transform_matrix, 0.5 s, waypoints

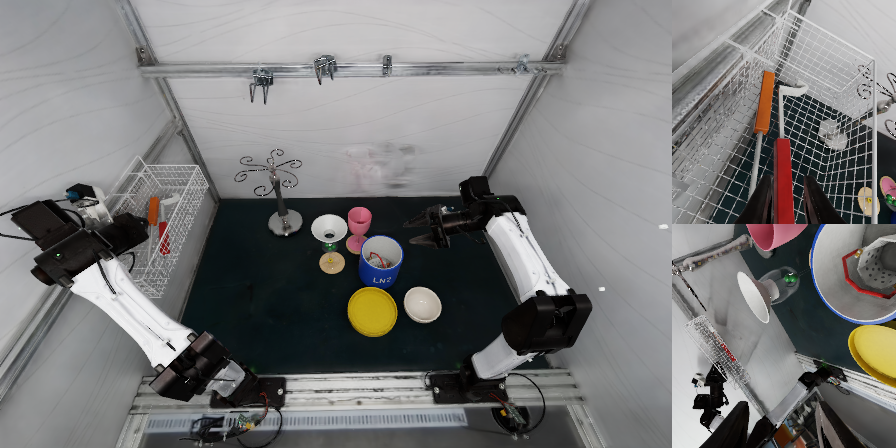R 330 -151 294, 16 85 -51, -48 -38 -79, 49. L 277 512 406, 84 11 -53, 32 -89 32, 23. Camera -131 64 888, 64 -1 -77, -2 -100 0
right matrix: 0.861 -0.482 0.162 0.330 -0.371 -0.379 0.848 -0.151 -0.347 -0.790 -0.505 0.294; gripper: 0.049
left matrix: 0.438 0.317 0.841 0.277 0.438 -0.892 0.108 0.512 0.785 0.321 -0.530 0.406; gripper: 0.023

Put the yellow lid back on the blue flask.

right matrix: 0.861 -0.485 0.154 0.322 -0.356 -0.359 0.863 -0.149 -0.363 -0.798 -0.481 0.302; gripper: 0.050
left matrix: 0.415 0.297 0.860 0.270 0.443 -0.892 0.095 0.468 0.795 0.342 -0.502 0.457; gripper: 0.024
